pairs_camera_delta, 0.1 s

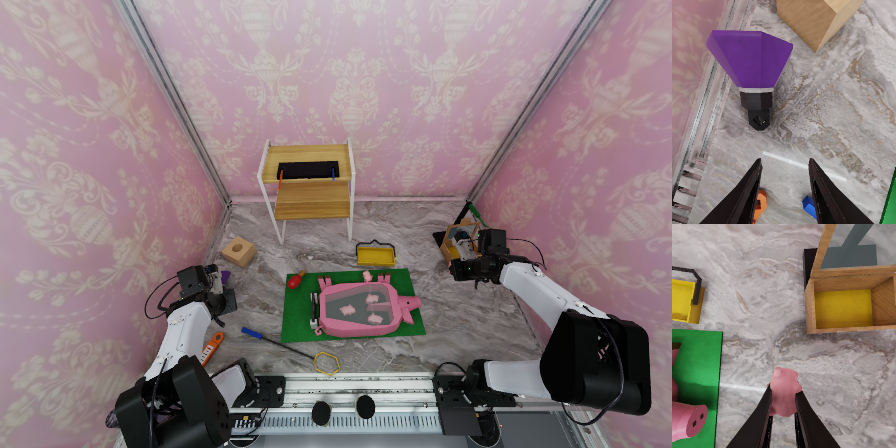R 400 153 783, -6 22 97, 99 -7 8, 21. L -353 251 741, -14 27 95, 95 -23 20, 49. Camera 797, 0 -63 -77

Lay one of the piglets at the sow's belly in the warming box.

R: position x=+42 y=-13 z=-9 rotation rx=+9.1 ry=-1.6 rz=-1.1 grip=-1 | L: position x=-19 y=-8 z=-3 rotation rx=+6.4 ry=-1.7 rz=+1.4 grip=+1
